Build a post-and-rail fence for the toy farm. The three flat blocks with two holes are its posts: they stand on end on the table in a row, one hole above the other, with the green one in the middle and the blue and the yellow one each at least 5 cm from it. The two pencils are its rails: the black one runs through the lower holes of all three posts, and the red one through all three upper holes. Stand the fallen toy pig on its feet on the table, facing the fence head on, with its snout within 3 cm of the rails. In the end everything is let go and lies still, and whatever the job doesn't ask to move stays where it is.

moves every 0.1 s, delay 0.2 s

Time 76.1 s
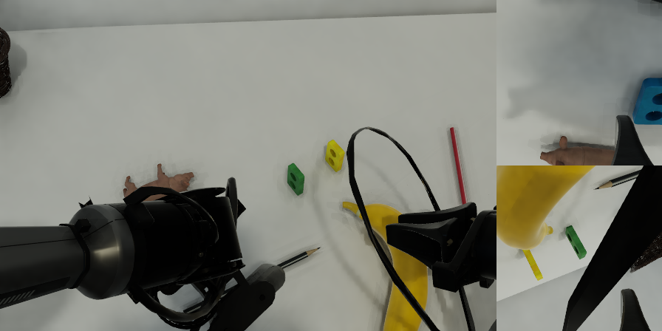C557 R535619308428553544433458439021 L476639311475591533426504432039

L493499500500500505500
L493499500500500504500
L494498500500500503500
L496499500
L497499500
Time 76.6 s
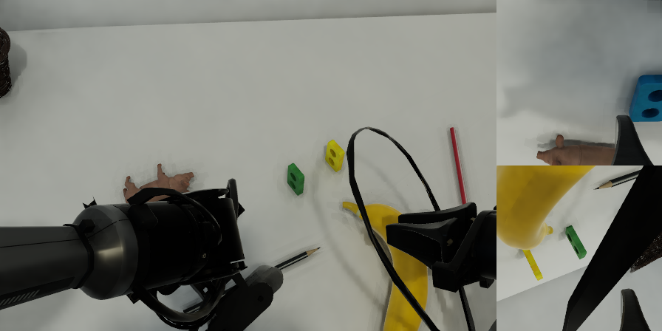C557 R535619308428553544433458439021 L475639311472590533426502433039

hold
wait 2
L499505500
L499509500
L500515500
L501520499
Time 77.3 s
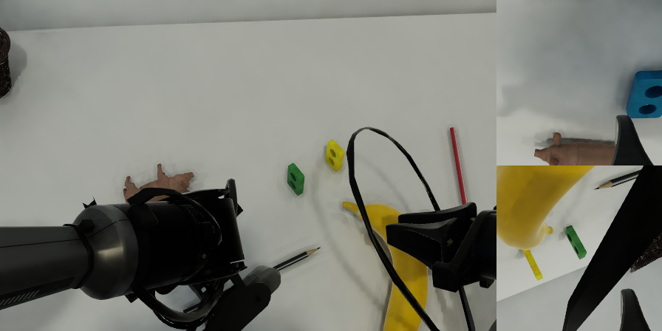C557 R535619308428553544433458439021 L474639311471590533426500433039

L501519499
L502516499
L502510499
L502506499
L502505499
